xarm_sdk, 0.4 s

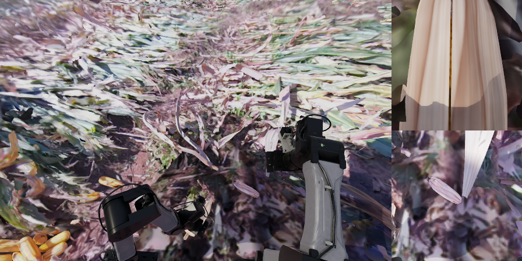R 274 -293 477, 45 -1 -89, 1 -100 1, 92. L 187 0 118, 35 -35 -87, -50 -86 14, 92. Camera -113 -19 1023, 70 5 -71, 6 -100 -1
right.set_servo_cartesian([273.7, -293.2, 477.0, 179.3, -26.9, 0.7])
right.set_gripper_position(850)
left.set_servo_cartesian([186.7, -0.1, 118.1, 170.9, -28.2, -25.9])
left.set_gripper_position(850)

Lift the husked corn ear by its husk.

left.set_servo_cartesian([186.2, 0.3, 117.4, 171.1, -27.5, -25.9])
left.set_gripper_position(715)
